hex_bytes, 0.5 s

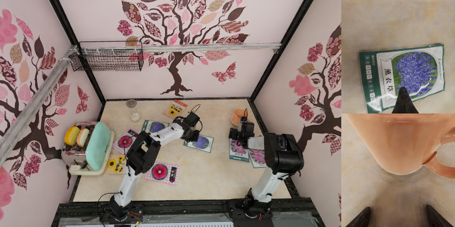R 427 874 559, 15 68 71, 98 0 -20, 78. L 134 839 499, 39 88 27, 88 -27 -40, 0. Camera 888, -1 77 64, 100 1 0

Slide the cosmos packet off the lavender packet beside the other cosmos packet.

73181C72B7DA7837ED2C4800800800800800800FFF
